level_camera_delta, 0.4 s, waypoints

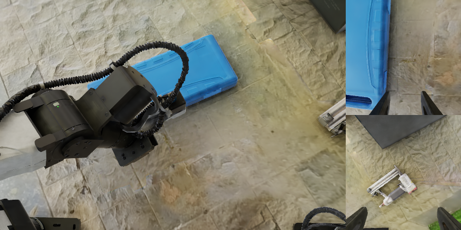R 485 394 268, 3 87 48, 100 -1 -5, 94. L -74 602 189, 32 92 24, 45 7 -89, 42. Camera 716, -4 94 35, 100 4 0

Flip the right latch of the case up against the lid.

R500500500 L428460436503506476518
